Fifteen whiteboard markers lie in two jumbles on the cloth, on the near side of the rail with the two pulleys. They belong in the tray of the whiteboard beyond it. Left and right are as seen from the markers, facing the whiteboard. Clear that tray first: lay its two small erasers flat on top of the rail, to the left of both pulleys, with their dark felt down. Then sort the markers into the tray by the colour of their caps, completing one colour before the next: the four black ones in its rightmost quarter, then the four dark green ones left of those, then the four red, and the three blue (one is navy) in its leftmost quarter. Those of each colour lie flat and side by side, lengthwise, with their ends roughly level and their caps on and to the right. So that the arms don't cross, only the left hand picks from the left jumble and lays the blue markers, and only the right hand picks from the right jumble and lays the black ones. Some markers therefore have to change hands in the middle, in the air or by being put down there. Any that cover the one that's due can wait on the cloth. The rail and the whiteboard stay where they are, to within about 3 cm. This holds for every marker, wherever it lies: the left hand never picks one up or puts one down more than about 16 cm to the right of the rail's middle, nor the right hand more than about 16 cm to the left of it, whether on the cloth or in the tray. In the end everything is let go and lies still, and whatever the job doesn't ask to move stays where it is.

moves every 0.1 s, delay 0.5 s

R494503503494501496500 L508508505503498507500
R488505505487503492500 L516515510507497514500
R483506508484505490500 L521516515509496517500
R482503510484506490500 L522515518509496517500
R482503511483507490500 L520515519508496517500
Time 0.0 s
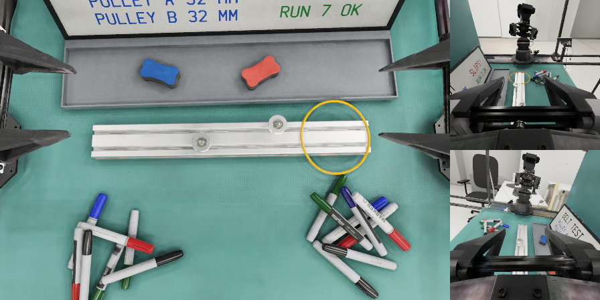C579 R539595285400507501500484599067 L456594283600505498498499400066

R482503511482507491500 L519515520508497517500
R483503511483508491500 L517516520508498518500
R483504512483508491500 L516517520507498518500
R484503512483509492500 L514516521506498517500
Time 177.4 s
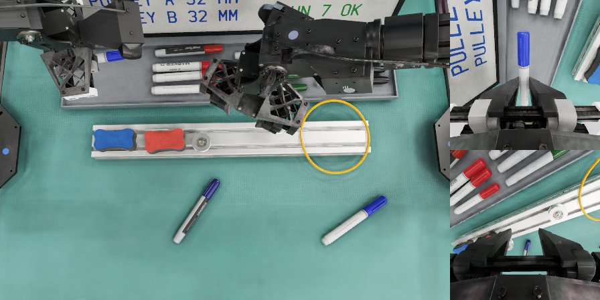C579 R508648294491599494593507464045 L441651323501598521508521403013

R519507484500477497500 L494519502
R519507485500478497500 L495516501
R519507484500478497500 L495512501
R519508484500478497500 L495511500
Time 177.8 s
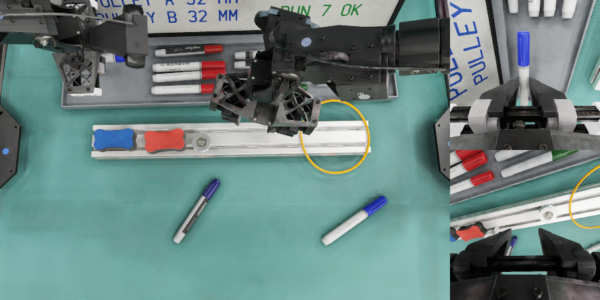C579 R513648290493599493599506485045 L440659325502598522502522402013

R520507484501478497500 L494508500
R520508485501478497500 L495507500
R520508485501477497500 L497504501
R519508486501477497500 L499502501500499500490
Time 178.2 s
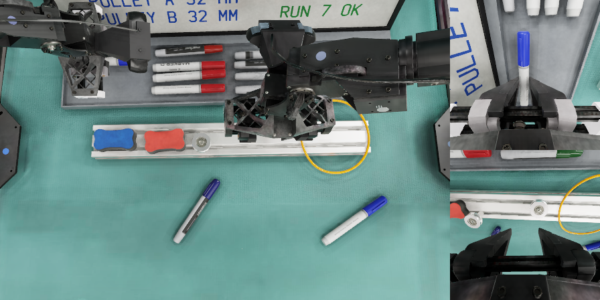C579 R518648286496600492599505513045 L440663326502598522501522402013

R520508486501478497500 L500500502500499499514
R520507486501478497500 L500499502500499499510
R520508486501478497500 L500496501500499499508
R519507485501477498500 L500492501
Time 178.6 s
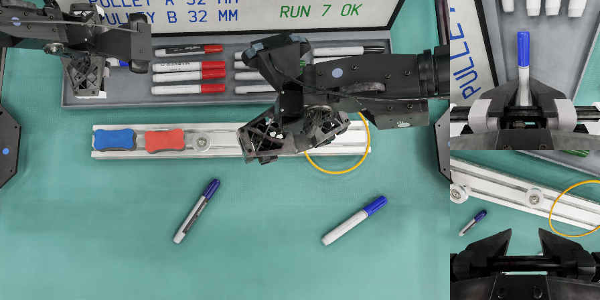C579 R523648281499600492592504539045 L440663326502598522501522402013

R520508485501477498500 L501483498
R519508486501478498500 L501476496
R518508487501480497500 L505468491500497499511
R517509489501482497500 L510464486499494499511
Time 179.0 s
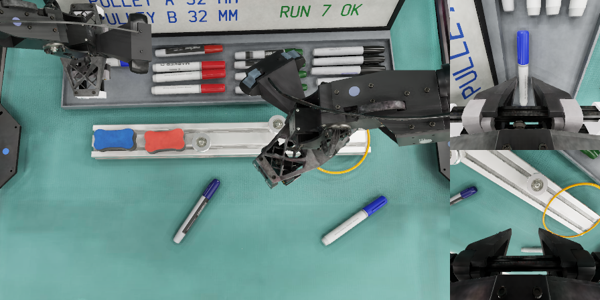C579 R528647277501600493580504560045 L440663326502598522502522402022

R515508491501484497500 L512466485498494499507
R514508492501485498500 L516476477498492499513
R513508491501486498500 L520484470497489499512
R514508491501486498500 L524489464497489499507
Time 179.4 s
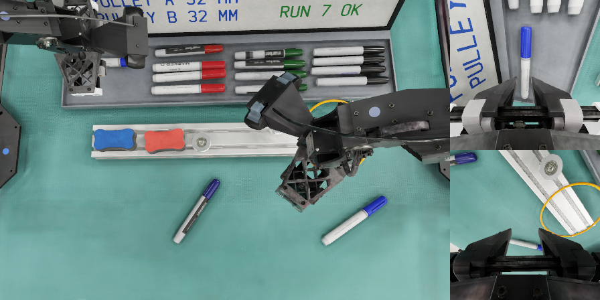C579 R533647272502600494562503579045 L440656326501598522504522403026

R510509493501490497500 L518494474497493499500
R510509494501489497500 L517499474497492500500
R512509493501488497500 L519501471497489500500
R514508492501486498500 L523501464497489500500
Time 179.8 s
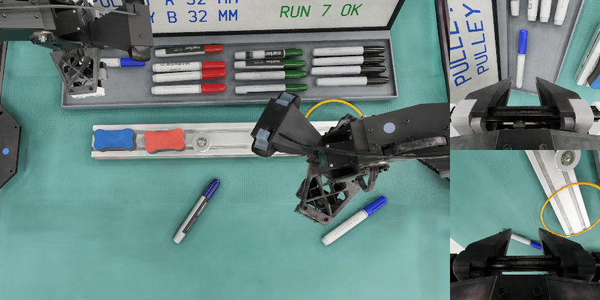C579 R536647269503600495546503589045 L444647319499598520515520403044

R511508494501489498500 L518501472498493500500
R511509494501489498500 L518501473497492500500
R512509494501488497500 L520501470497490500500
R513509492501486497500 L523501464497489499500
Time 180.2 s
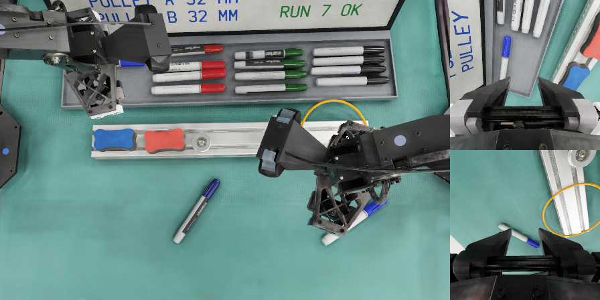C579 R539647266503600497532502595045 L452645307497599517530517406044

R511509494501489497500 L518501472498493499500
R511509494501489497500 L518501473497492499500
R512510494501488498500 L519501470497490499500
R513510492501486498500 L522501464497488499500
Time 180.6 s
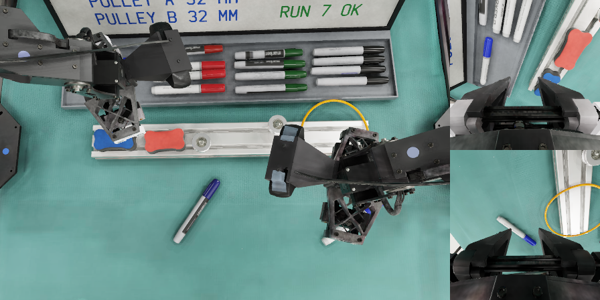C579 R541647263503600498519502598045 L458645298496599514541514410044

R511509494501490498500 L517501471498493499500
R511510494501489497500 L518501472497493499500
R512511494501488498500 L520501470497490499500
R513512493502486498500 L523501465497488499500
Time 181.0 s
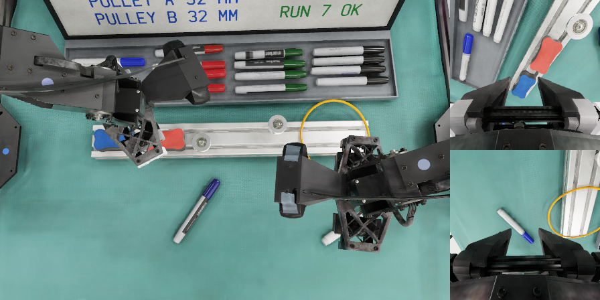C579 R544647261503600499505501600045 L465646288496599511552511416044

R511511494501490498500 L517500471498492499500
R510512495501489497500 L517501471498492498500
R511513495501488497500 L519502469498490498500
R512514493501487497500 L521503467497489498500
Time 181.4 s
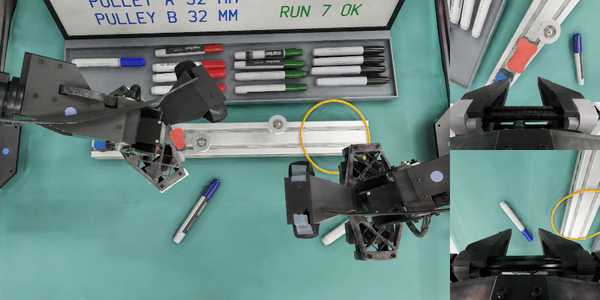C579 R546648259502600499493501600045 L470646279496600508561509421044

R511513495501490498500 L517502471498493498500
R510515495501489498500 L513507479498494499500
R509517497502488498500 L510511484498494499500
R509517496502488497500 L509513487499494499500
